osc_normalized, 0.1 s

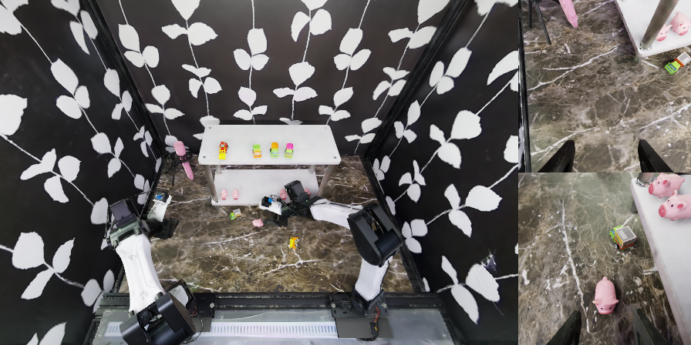R 314 21 77, 5 78 -62, 100 -7 -1, 48. L 245 379 179, 62 -16 -77, -24 -97 0, 57. Camera -110 60 906, 63 -1 -78, 0 -100 1

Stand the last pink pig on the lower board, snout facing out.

[0.004, 0.008, -0.017, 0.001, -0.004, 0.006, -0.05, 0.000, 0.000, 0.000, 0.000, 0.000, 0.000, -0.26]
